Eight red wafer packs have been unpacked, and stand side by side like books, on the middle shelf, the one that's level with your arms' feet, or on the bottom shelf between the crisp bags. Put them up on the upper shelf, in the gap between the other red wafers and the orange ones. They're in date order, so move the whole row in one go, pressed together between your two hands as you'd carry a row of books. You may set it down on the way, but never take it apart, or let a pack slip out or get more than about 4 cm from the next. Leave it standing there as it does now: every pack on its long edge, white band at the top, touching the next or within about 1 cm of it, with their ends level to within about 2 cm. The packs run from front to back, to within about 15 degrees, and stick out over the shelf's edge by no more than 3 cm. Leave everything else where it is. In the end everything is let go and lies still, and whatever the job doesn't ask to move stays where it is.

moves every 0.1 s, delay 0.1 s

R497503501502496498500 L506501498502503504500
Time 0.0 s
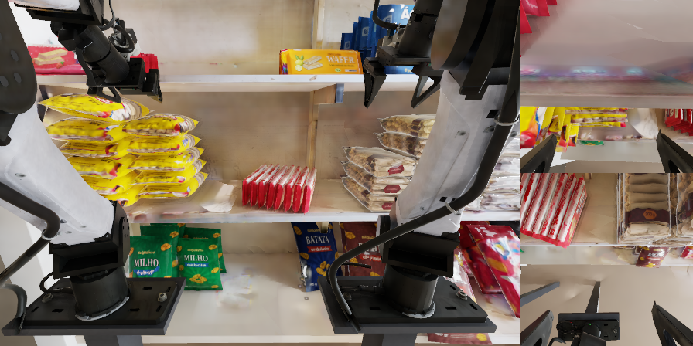C516 R568500362500588548600499501092 L430498386500550587600501500092

R495505502504493496500 L511501495504507508500
R492508503508489494500 L517505494506511512500
R489508503510486492500 L522503493508514516500
R487511503510484491495 L525508494508516518500
R487512505510483491495 L524511495508516520500
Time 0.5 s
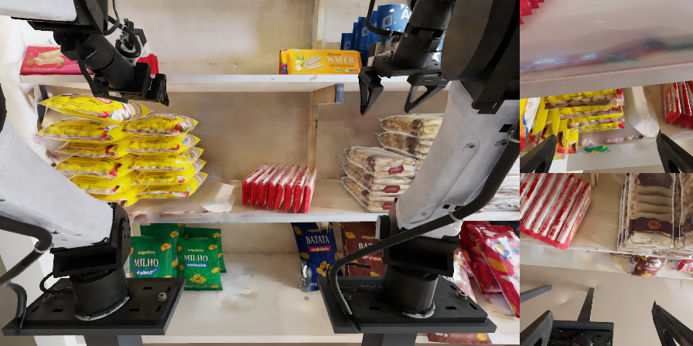C516 R566504364500584554599492512091 L436499383505543590599512489092

R488515506510483490495 L523517499506516520493
R488516507510483490500 L523520500506516521493
R487517508509483490500 L523522503506516521494
R488518509509483490500 L523525504506516521500
R488519511509483490494 L523527506506515521500
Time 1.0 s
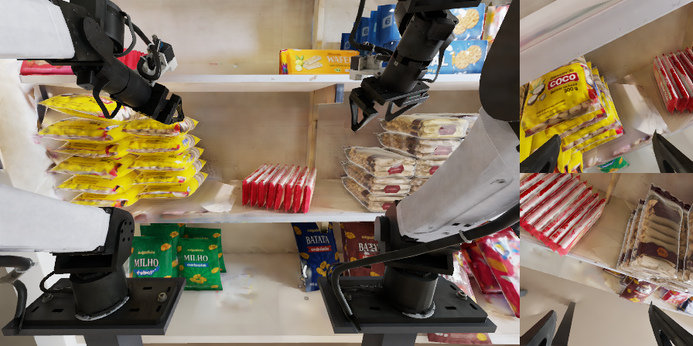C516 R562511368498575566592476530085 L446506383517535592588537470084

R488520511509483490494 L523529507505515522500
R486521512508483490495 L523531509504515522495
R486521513508483490500 L522532511504516522495
R486521514508483489500 L522535514503516522495
R486522514507483489500 L523538516501517522500
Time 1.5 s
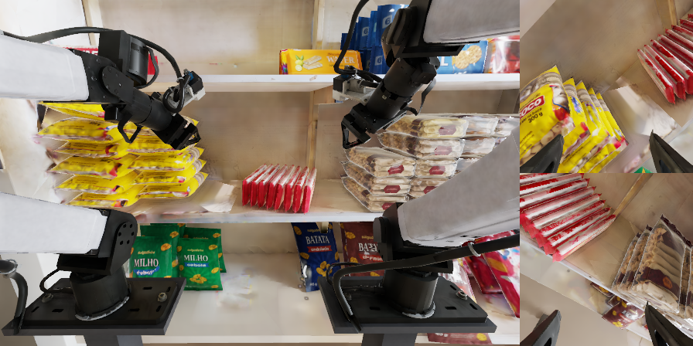C516 R558520374493567574580459544078 L456517387528533590568560458078

R486522514507483489494 L524538516501518522495
R486522515507483489494 L524537517501519522500
R485523515506483489495 L525536517500520521500
R484524515505483489500 L526534517500522520500
R484526515504483489500 L527532517499524518495
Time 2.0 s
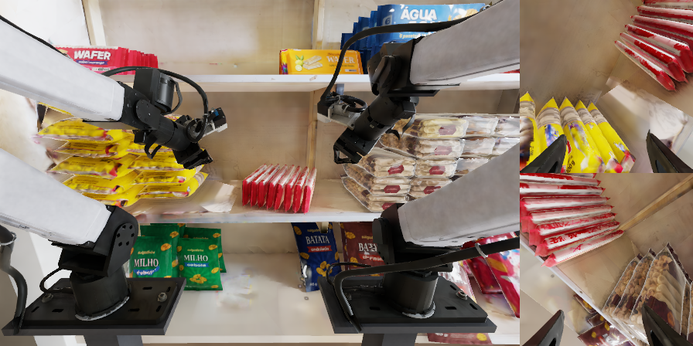C516 R554528382487560579562443554071 L464531396535541584540575447073

R484526515504483489500 L528529518499525517495
R484526515504482489494 L529520521500527514495
R484525514504483489494 L529508524503527512500
R487518508503487492500 L524499518504521507500
R487516506502488493500 L521497516504520504500
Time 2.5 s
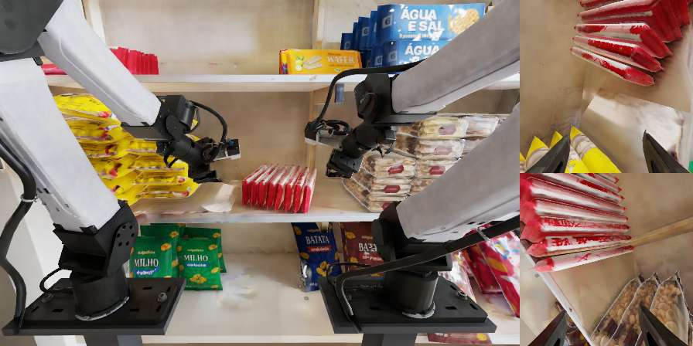C516 R550539390481559579542432561065 L472547403546556568507574434066

R487512507503488494500 L520497516504519503500
R487513507502489494500 L519499517503518502500
R488512504501490495500 L516499513502515501500
R490509504502491496500 L513498511501513500500
R491508503502493497500 L511497510501511500500
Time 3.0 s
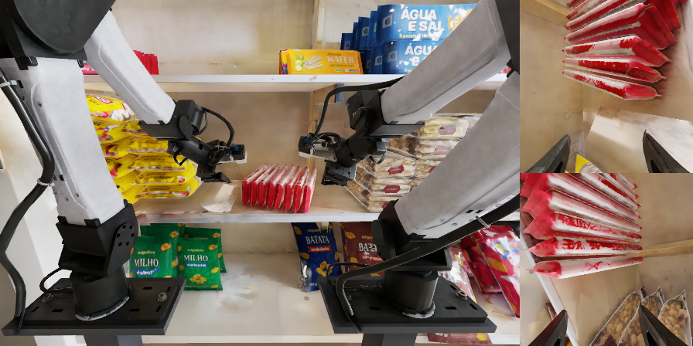C516 R547544393477559577528428563065 L478549408555559559490575434066

R491508502501493497500 L509497510501510499500
R491508502501494497500 L509497509501510499500
R491507503501494498500 L508497509501509499500
R491507502501494498500 L508497509501509499500
R492506501501495499500 L507496508502508498500
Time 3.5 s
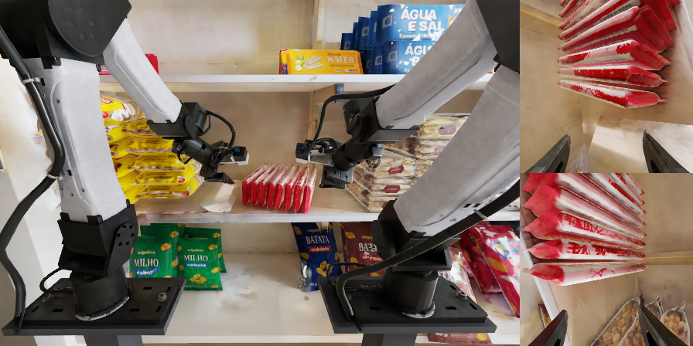C516 R546547395476559577521426564065 L480551411560561552483574435066

R493503500501496499500 L505495506502506498500
R494502499500497500500 L504495504501504498500
R495501499 L503494504501503498500
R495501499 L503494504501503498500
R495500500 L503495504501502498500
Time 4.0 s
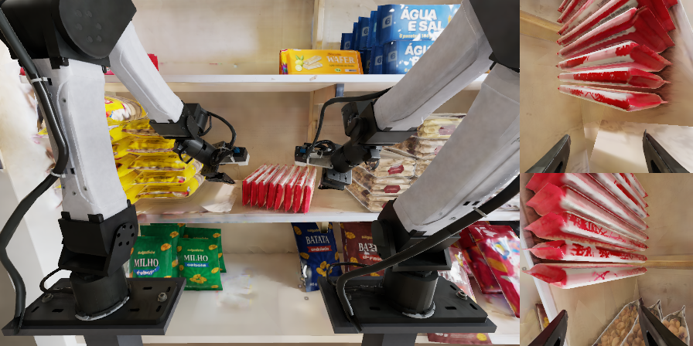C516 R545548396475559577518425564065 L481551412562560550480574436066

R496500500 L502496503
R497500500 L501498501
R498499500 L500498501
hold
hold
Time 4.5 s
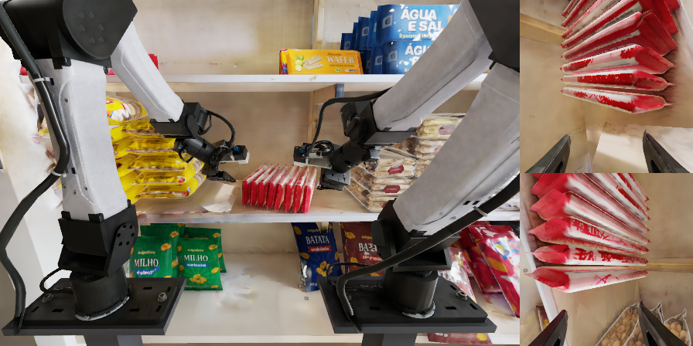C516 R544548396473559576517425564065 L482550413564559550480575437066

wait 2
R503507505501501502500 L502507510500502500500
R505515509501502503500 L505515520500504500500
R508526513499502503500 L508523528500505500500
R511531516497503503500 L510525529501505500500
R509523511497503503500 L508517520501504500500
